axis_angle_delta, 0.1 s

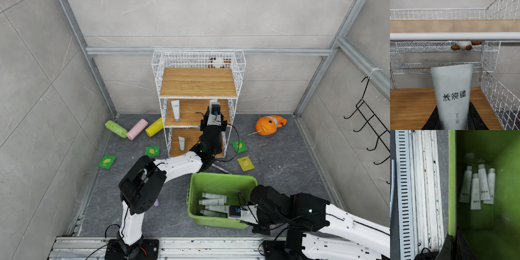R 70 -105 160, 11 50 -86, 99 -8 8, 3. L 457 -8 324, 99 0 15, 0 -100 -2, 28. Camera -129 59 883, 65 1 -76, 1 -100 0

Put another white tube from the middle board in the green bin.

right position: 0.0 0.0 0.0; gripper: 0.0
left position: -3.4 -0.3 -1.2; rotation: 0.54 0.59 -0.60 7.7; gripper: 0.0
